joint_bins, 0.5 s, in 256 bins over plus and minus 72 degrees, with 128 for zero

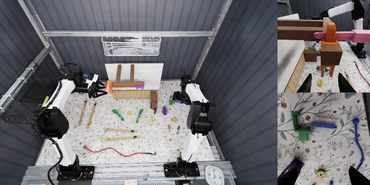R joints -8 113 94 -59 3 13, 421 -375 107, 20 -8 -98, -36 -93 1, 85. L joints -1 112 108 -80 81 83, 378 130 309, 0 -99 -16, -100 0 1, 41. Camera -131 -53 891, 64 -2 -77, -2 -100 0

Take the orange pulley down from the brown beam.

128 128 128 128 128 128 235 124 121 116 156 127 105 114
